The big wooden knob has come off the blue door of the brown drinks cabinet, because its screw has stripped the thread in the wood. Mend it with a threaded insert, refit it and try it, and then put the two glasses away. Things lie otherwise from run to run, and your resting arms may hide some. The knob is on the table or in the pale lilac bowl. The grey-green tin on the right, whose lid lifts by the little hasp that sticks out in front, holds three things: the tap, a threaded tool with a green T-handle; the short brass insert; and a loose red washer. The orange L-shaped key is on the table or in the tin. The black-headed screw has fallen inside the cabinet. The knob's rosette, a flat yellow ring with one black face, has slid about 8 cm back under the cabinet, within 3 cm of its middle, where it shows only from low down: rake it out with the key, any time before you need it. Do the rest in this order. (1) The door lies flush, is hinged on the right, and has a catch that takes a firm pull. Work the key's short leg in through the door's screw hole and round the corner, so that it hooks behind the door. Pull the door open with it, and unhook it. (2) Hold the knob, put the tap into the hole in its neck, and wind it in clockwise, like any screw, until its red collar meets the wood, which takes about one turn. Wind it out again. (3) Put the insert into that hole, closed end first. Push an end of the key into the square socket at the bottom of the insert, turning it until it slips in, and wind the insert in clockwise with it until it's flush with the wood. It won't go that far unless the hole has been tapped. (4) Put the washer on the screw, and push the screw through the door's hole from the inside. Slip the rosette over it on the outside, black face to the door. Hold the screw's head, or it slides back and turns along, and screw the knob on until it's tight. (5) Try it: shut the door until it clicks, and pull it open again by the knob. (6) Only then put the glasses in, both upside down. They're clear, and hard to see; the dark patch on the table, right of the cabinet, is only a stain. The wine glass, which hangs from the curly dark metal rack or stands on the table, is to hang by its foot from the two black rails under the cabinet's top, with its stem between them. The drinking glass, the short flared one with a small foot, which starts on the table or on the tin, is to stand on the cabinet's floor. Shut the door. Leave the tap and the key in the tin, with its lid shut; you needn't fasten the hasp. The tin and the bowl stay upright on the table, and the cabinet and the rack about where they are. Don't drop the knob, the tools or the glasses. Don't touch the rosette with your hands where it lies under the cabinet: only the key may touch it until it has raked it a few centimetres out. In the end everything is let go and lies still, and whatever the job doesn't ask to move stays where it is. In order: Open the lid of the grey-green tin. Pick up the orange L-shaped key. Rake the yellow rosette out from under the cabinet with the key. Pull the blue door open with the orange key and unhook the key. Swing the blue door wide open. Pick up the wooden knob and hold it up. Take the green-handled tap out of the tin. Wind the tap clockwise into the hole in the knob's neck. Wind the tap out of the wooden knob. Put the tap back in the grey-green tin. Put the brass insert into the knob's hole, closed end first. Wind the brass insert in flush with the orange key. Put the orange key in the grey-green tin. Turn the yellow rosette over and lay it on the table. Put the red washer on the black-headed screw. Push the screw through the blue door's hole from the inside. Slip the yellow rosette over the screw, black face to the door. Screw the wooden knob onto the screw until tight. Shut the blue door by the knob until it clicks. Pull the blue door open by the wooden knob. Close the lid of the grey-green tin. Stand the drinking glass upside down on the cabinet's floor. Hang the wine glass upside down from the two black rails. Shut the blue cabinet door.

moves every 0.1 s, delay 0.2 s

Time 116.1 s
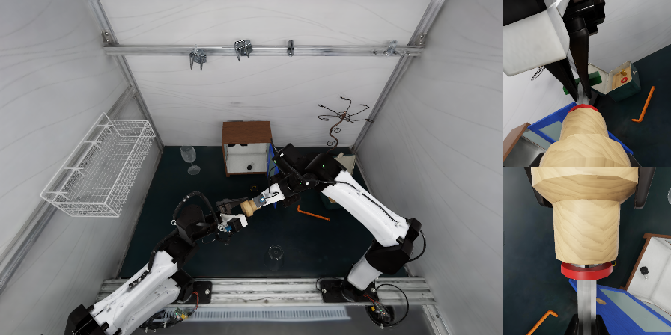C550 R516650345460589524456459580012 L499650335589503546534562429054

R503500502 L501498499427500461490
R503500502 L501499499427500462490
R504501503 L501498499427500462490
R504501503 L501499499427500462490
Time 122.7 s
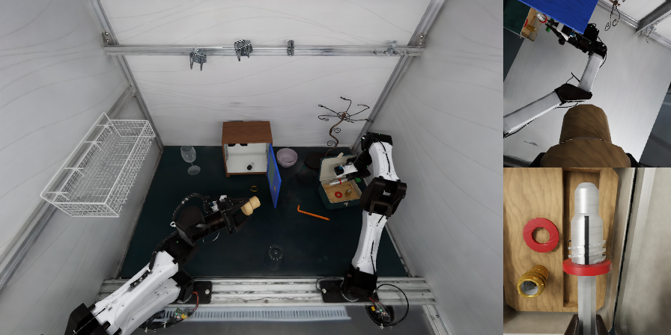C550 R616695396487599501478496598012 L499649335589500545481410538054

R489516489491507509490
R489514489491507509490
R490509489492506507490
R492504489493506506490
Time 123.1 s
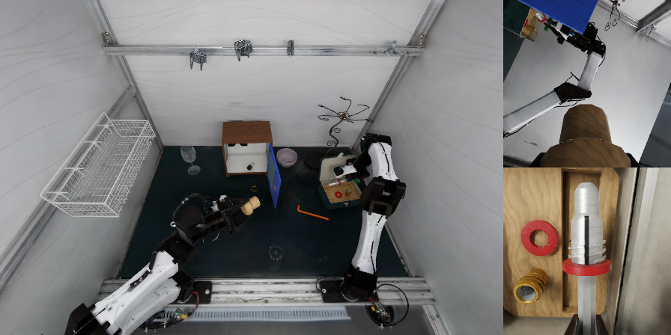C550 R615698396485599500479497598012 L499649335589500545481409538054

R493500489494505504490
R495497489495504502490
R497497488495503501490
R497498488495501501490
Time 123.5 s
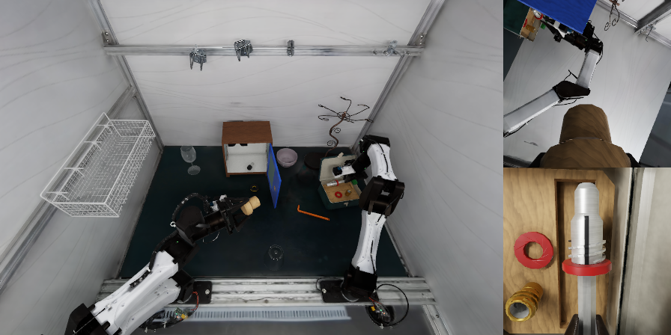C550 R614700397480598499482497598012 L499649335589500545481409538054

R498497489495500501490
R498496490496500501490
R498495490496500501490
R498496490496500501490
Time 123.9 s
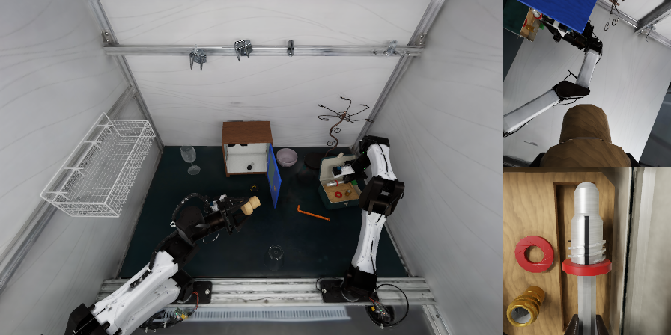C550 R614700396480598498484498599012 L499649335589500545481409538054

R498496490496500501490
R497496490496499501490
R497496490496499501490
R497497489496500501490
R497498488495500501490
R497498488495500501490
R497498489495499501490
R497498489495500501490
R497503489495500501490
R497508489495500501490
R497508490495500501490
R498502495
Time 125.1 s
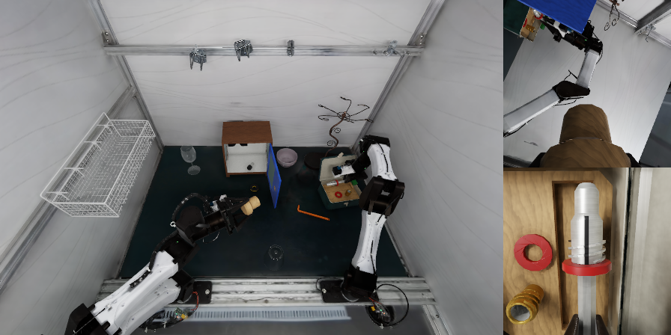C550 R614701396479598498484499599012 L499649335589500545481409538054

R500497500
R500497500
R500497500
R500497500
R500497500
R500497500
R500498500
hold
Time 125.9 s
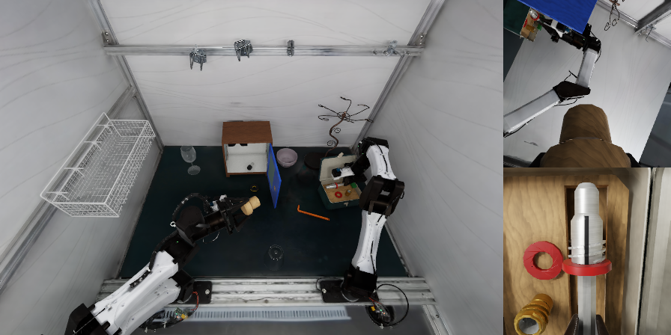C550 R613703394478597494484502599012 L499649335589500545481409538054

hold
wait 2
R500508502501500499490 L503498497503505499490
R501516504502500499490 L507496494506510498490
R502518507503500499490 L507494494507510497490
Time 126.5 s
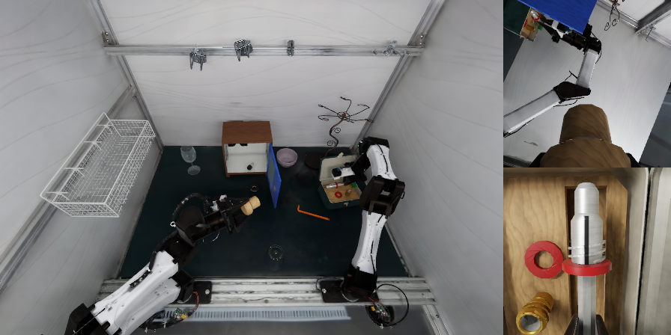C550 R613702394478597494484502599012 L499649335589500545481409538054

R505518516507500498490 L505495495507508497490
R506515522510500497490 L503496495506505498490
R507515524511500497490 L501498496504503498490
R508514527512500497490 L500500496503502499490
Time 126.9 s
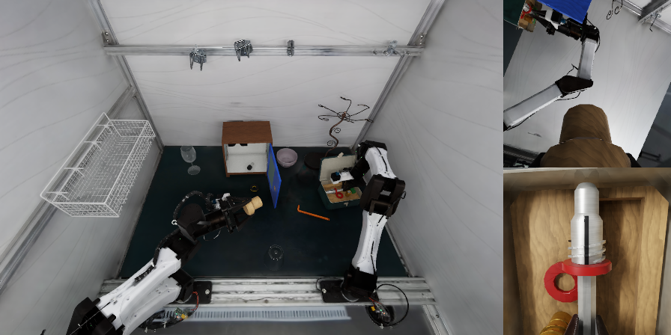C550 R611706388476596485484511598012 L501648335592498538482409537054

R508514529512500496490 L500502497
R508514529512499496490 L500504498
R508514529512499496490 L500504499
R509513529512500496514 L500503500
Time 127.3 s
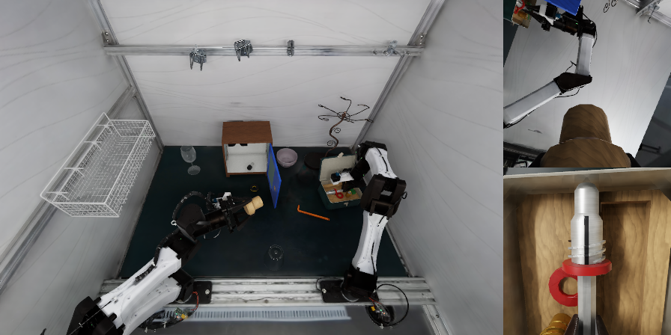C550 R611706387476596485484511598012 L501647334593495536482408534054

R509513529512500496513 L499502500
R508511527511500497511
R507507524509500497500
R506501519506500498500
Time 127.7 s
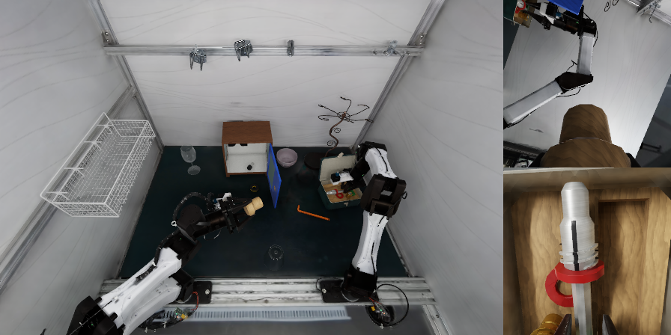C550 R611707388476596486484510598023 L501648334593495536482408534054

R505496517505500499500
R504489519507502499500
R502486519508504500500
R499486518510515504514
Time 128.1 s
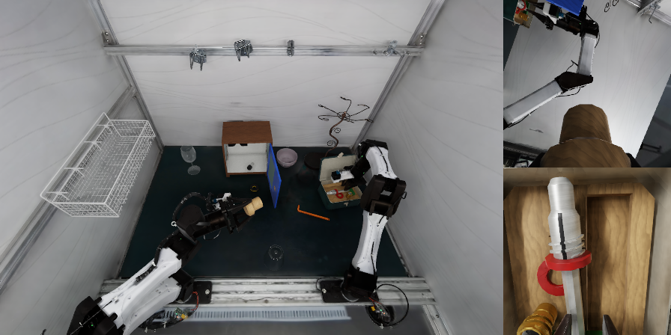C550 R612704390477597490484506599023 L501648334593495536482408534054

R498484518512526508514
R499475518516539513508
R504461527523549514500
R510462526525554515500
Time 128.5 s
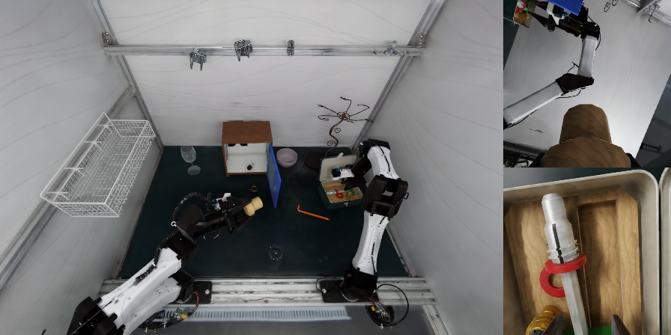C550 R611702389473596493499507600037 L501648334593495536482408534054

R514469523524556515500
R518483516520555513500
R523492512517554510500
R519494515514541507500
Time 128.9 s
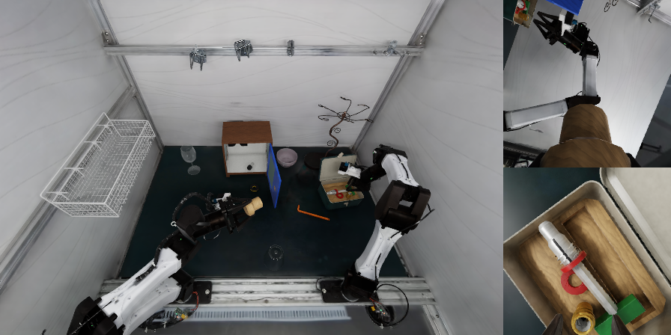C550 R612694383465592517549503587037 L501648334593495536482408534054

R515493519513529504500
R512489527514517501500
R509489528514509499500
R509487528514505498500
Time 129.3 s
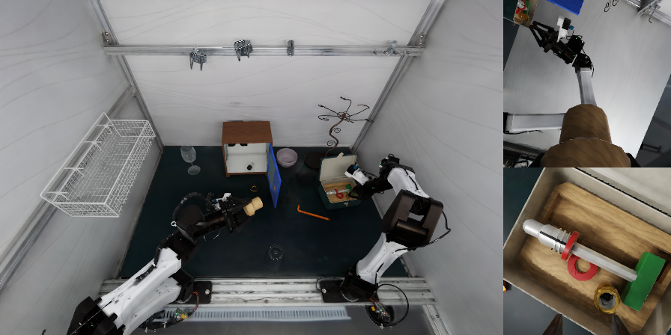C550 R614697377469590529579508561037 L501648334593495536482408534054

R509486528514502498500
R509486527514501497500
R508486526514501497500
R508487524513500497500
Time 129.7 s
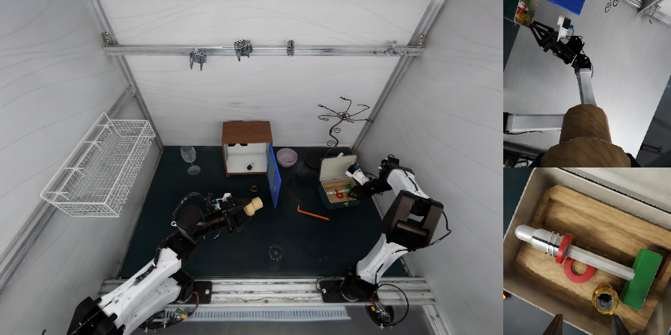C550 R614697377469590531583509556037 L501648334593495536482408534054

R508488521512500497500
R507491517509500497500
R506494513507500498500
R505496508504500498500
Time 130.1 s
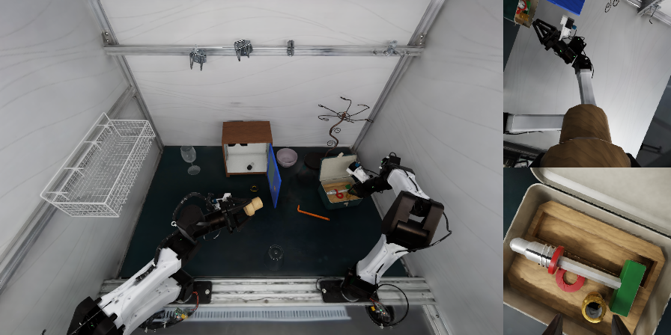C550 R615695381470588537583504556037 L501648334593495536482408534054

R503497505
R502498502
hold
hold
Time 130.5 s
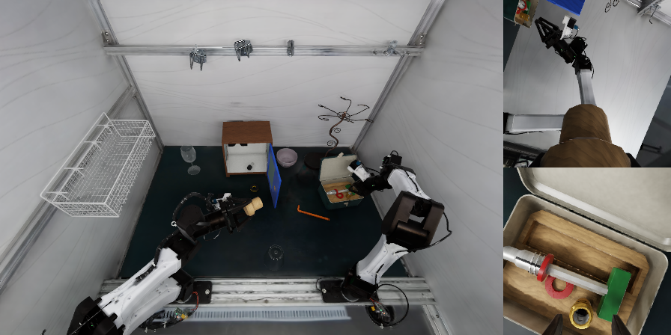C550 R616694383472586542583500556037 L501648334593495536482408534054

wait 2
R500506493
R499511487
R499511487
R499510490
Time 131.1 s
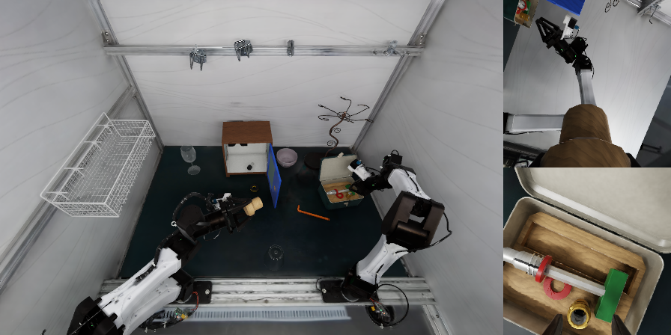C550 R617694383472586542583500556037 L501648334593495536482408534054

R499507496
R499506496
R498507495
R498507495
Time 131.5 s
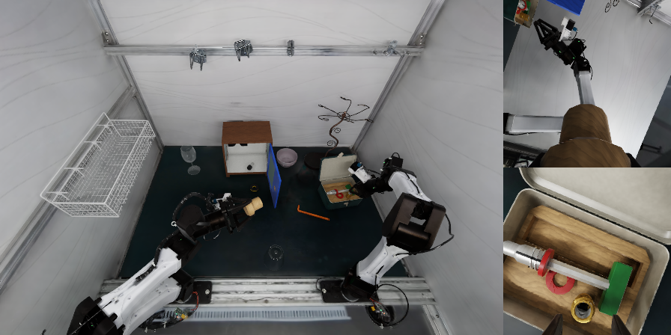C550 R617695382472586543584500555037 L501648334593495536482408534054

R499518498
R501527501
R501526501
R501522500
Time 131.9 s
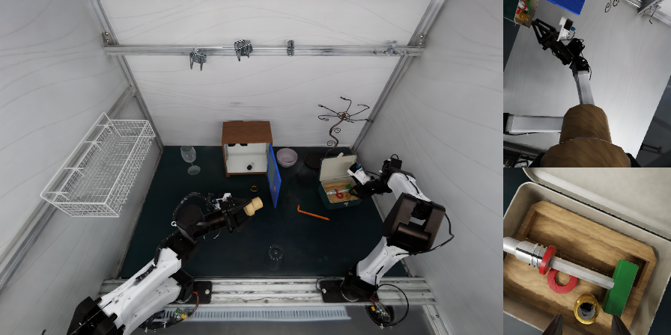C550 R616697381472586542583500555037 L501648334593495536482408534054

R501516501
R501513501
R501511501
R500511500
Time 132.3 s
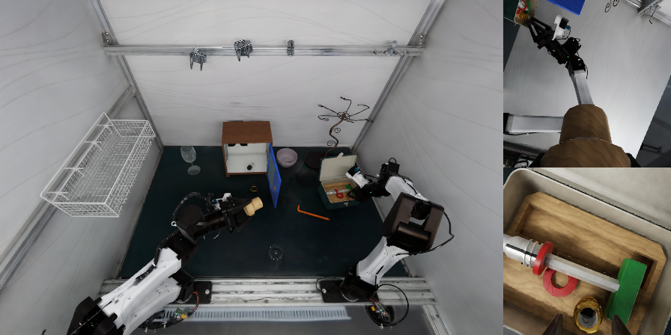C550 R616701380473586543583499556037 L501648334593495536482408534054

R500511499
R499511499497500501500
R500510499497500501500
R500508499
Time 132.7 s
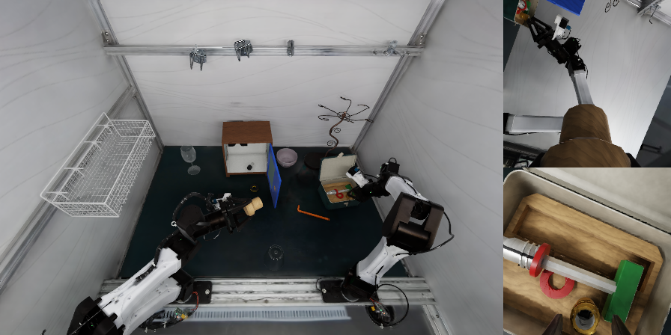C550 R617701381473586544583498556037 L501648334593495536482408534054

R500504499
hold
R500500499500500500495
R500500499500500500495
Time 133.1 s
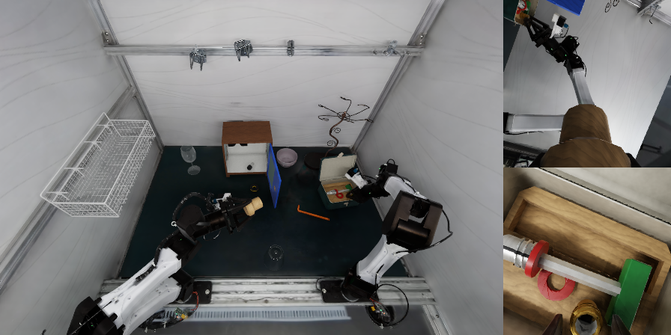C550 R616703381472586542583500556037 L501648334593495536482408534054

R500500499500500500490
R500499500500500500490
R500499500500500500490
R500499500500500500490
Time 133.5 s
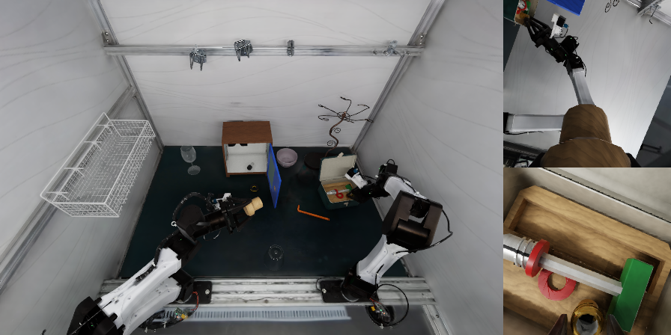C550 R616704380472586542583500556028 L501648334593495536482408534054

R500499500500500500490
R500499500500500500495
R500499500500500500495
R498476498500501501495
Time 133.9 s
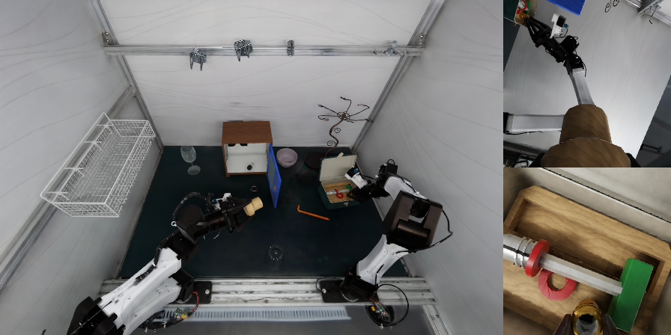C550 R616704380472586542583500556024 L501648334593495536482408534054

R496453496500502502505
R492440500505504504500
R488433505511506506500
R469432499518512518500
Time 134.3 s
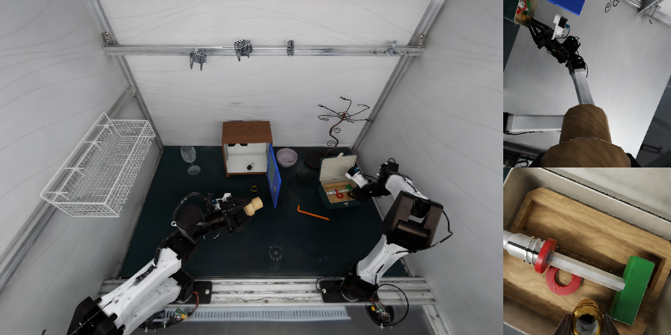C550 R616699380471587540583502555024 L501648334593495536482408534054

R454432495523516528500
R437435487523515538500
R431434486523511543500
R425436487520504547500
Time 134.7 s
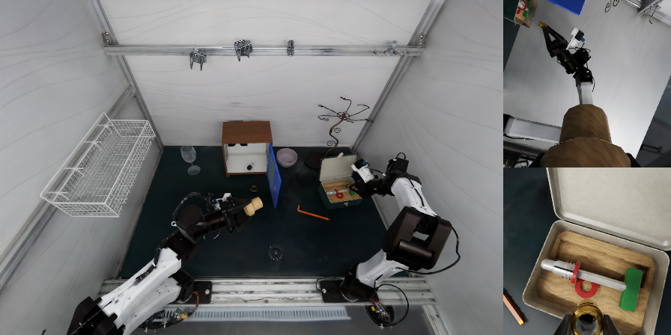C550 R609683377466576556589506545024 L501648334593495536482408534054

R424439485517499549500
R424440482513493549500
R425440479510488548500
R427444479505483546500
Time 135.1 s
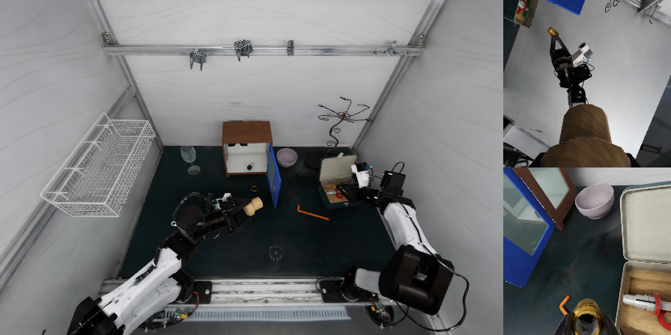C550 R587671370446547570584536540024 L501648334593495536482408534054

R429449479501479544500
R433451477499477539500
R437450474499476535500
R440445474499474531500
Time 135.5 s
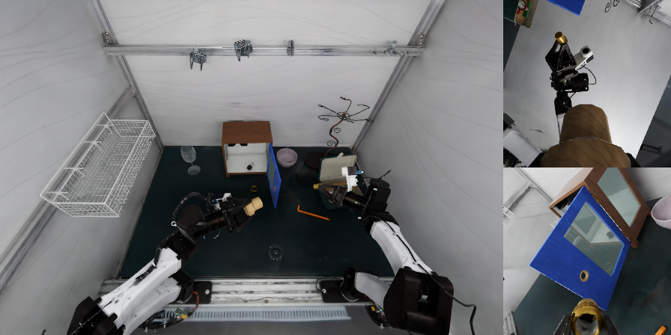C550 R564663363422517560553569549024 L501648334593495536482408534054

R441442473499473529500
R438449469495470527500
R435456464492467525500
R438472467489470519500
